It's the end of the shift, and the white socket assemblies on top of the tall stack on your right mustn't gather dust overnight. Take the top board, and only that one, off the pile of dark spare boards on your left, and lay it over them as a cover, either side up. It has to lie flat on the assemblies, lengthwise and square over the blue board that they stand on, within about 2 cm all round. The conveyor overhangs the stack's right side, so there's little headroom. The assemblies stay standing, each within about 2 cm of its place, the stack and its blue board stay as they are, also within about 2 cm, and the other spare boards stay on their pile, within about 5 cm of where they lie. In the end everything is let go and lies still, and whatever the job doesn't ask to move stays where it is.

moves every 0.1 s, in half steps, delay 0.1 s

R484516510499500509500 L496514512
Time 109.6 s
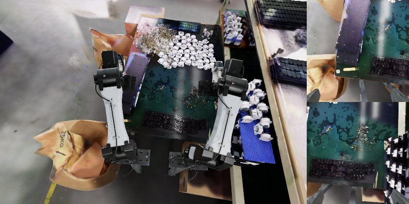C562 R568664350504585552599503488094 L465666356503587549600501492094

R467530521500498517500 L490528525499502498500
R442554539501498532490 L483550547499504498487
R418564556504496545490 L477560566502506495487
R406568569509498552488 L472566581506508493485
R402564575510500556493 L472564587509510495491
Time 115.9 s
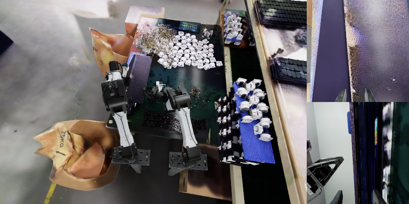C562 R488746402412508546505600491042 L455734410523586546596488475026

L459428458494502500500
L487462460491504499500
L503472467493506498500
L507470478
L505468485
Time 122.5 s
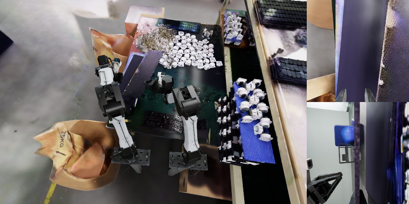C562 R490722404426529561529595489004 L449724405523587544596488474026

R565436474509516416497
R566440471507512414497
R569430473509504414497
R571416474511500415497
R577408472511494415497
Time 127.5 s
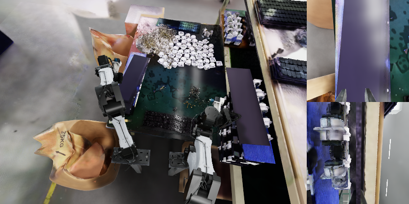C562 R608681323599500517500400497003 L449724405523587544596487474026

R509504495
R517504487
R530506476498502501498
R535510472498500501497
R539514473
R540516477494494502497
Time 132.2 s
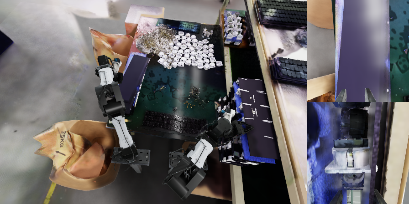C562 R622691311599504512504400499043 L449724405523587544596487474026

R500480500504500492500
R495486504
R488494507
R475500507
R463504509
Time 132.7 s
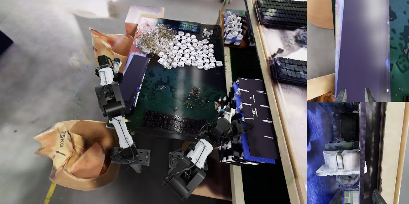C562 R622689312599501514501400497043 L449724405523587544596487474026

R452504509498506501500
R450504508498510501500
R452508507495512504500
R454510502493516505500
R465508498492516503500
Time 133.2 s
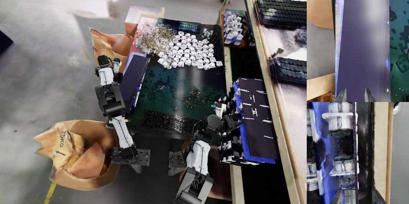C562 R611687319598498519499400494043 L449724405523587544596487474026

R475504494494516502500
R490500489496516501500
R496494489498514501500
R500490489502510499500
R500490494502508499500
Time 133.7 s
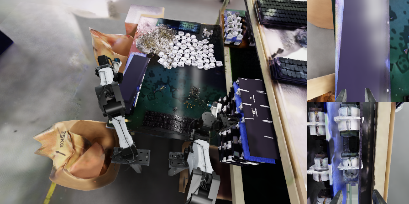C562 R607689319599500514500400498043 L449724405523587544596487474026

R500488496
R499490498
R499490498
R500494500
hold
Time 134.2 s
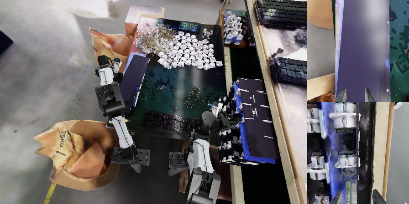C562 R607688319599499512500400496043 L449724405523587544596487474026

hold
hold
hold
hold
hold
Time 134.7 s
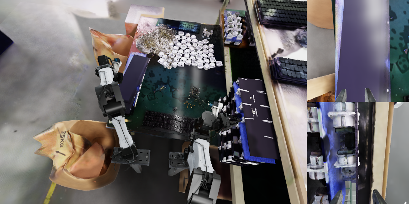C562 R607687319599499511500400496043 L449724405523587544596487474026

hold
hold
hold
hold
hold
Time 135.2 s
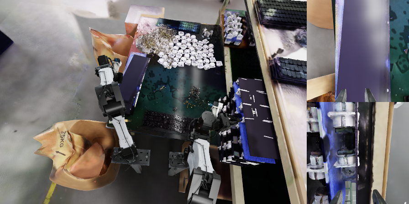C562 R607687319599499511500400496043 L449724405523587544596487474026

hold
hold
hold
hold
hold
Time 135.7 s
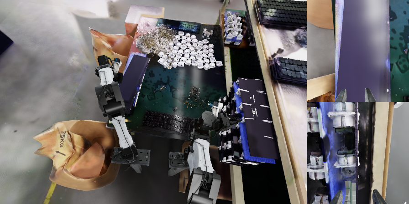C562 R607687319599499511500400496043 L449724405523587544596487474026

done
